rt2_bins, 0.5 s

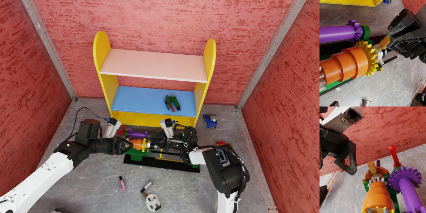R 350 5 187, 6 100 3, 95 -5 -32, 13. L 291 108 213, 37 -75 -55, -36 -66 65, 71. Camera -60 -33 882, 66 0 -75, 4 -100 3

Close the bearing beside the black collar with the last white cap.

0 119 129 125 124 82 128 255 128 128 128 128 128 128 62
